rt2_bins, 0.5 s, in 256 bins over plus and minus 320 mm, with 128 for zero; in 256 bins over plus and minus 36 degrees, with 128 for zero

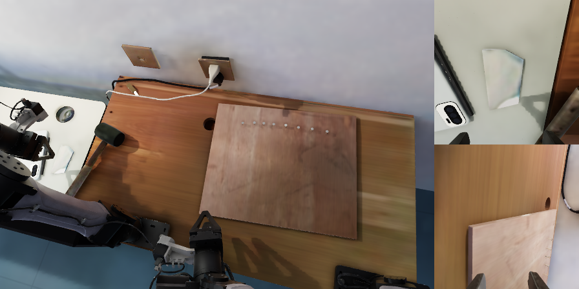R 62 109 71, 74 31 -59, 59 10 80, 37. L 140 596 89, -2 -7 -100, 2 -100 7, 62. Camera 54 7 712, 30 17 -94, 22 -97 -11

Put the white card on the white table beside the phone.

0 128 128 129 127 128 128 148 128 128 128 129 128 128 79
